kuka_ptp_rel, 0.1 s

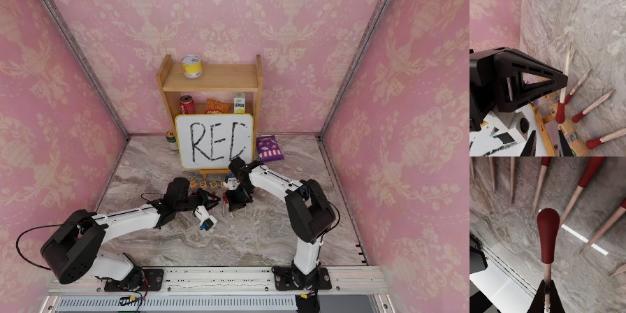R joints 35 104 75 -57 -28 12, 238 -46 82, -22 42 -88, 34 -82 -47, 5. L joints -37 84 35 16 28 101, 259 10 117, 31 -83 -47, -25 41 -88, 22. Camera -122 -64 874, 63 0 -78, -1 -100 -1

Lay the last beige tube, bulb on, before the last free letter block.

R: PTP_REL {A1 -0.38, A2 -0.63, A3 -0.79, A4 0.01, A5 2.90, A6 1.75}
R: GRIP(0.0)
L: PTP_REL {A1 0.12, A2 -3.27, A3 -1.38, A4 -2.29, A5 -1.30, A6 -3.73}
L: GRIP(21.9)
